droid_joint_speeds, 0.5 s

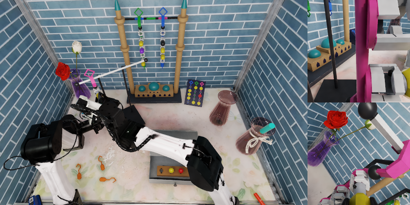R joints 62 119 105 14 31 -45, 367 202 353, 86 51 -2, 37 -59 71, 21. L joints 12 118 44 74 73 -1, 417 227 143, 48 -88 0, -88 -48 2, 20. Camera -89 -39 847, 65 3 -76, 1 -100 -3

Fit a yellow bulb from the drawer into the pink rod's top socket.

[-0.03, 0.00, 0.00, 0.00, -0.06, 0.00, 0.89, 0.00, 0.00, 0.00, 0.00, 0.00, 0.00, 0.91]
